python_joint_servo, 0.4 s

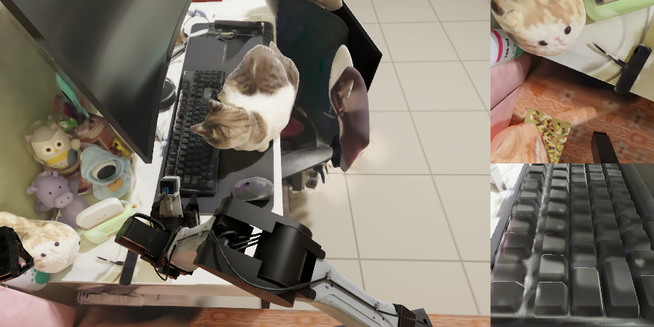R joints 59 138 81 8 60 47, 384 124 16, 91 -17 -38, -20 -98 -3, 59. L joints 34 75 79 -85 5 24, 200 351 228, 19 3 -98, 18 -98 0, 36. Camera 13 -4 695, 54 -5 -84, -17 -98 -5
right.servo_j([1.031, 2.403, 1.409, 0.132, 1.053, 0.820])
right.gripper.move(0.059)
left.servo_j([0.600, 1.302, 1.385, -1.475, 0.081, 0.411])
left.gripper.move(0.036)

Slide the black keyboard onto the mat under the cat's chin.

right.servo_j([0.946, 2.427, 1.423, 0.145, 0.997, 0.771])
right.gripper.move(0.060)
